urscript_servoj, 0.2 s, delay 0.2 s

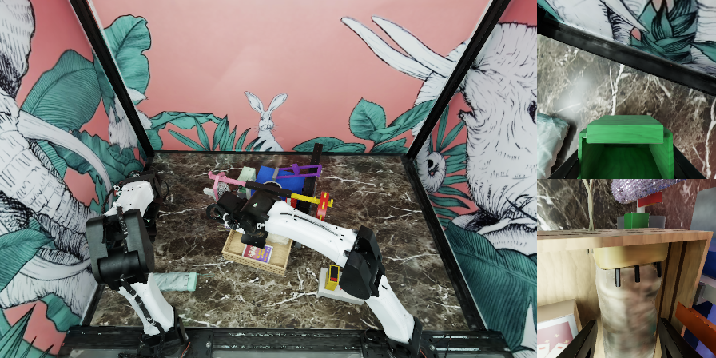R joints 62 129 126 -77 22 -16, 286 82 141, 39 -5 -92, 88 -26 39, 54. L joints 12 104 76 -64 -30 -96, 286 467 90, -19 47 -86, 94 35 -2, 64. Camera -122 55 888, 63 0 -77, 0 -100 1
servoj([1.0832, 2.2574, 2.1957, -1.3358, 0.3834, -0.2708]) # right
rq_move(109) # right
servoj([0.2049, 1.8225, 1.3210, -1.1204, -0.5195, -1.6710]) # left
rq_move(84) # left

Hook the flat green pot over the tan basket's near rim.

servoj([1.1119, 2.1433, 2.0823, -1.2553, 0.4136, -0.2782]) # right
rq_move(107) # right
servoj([0.0982, 1.5199, 1.1429, -1.1381, -0.5301, -1.5208]) # left
rq_move(112) # left
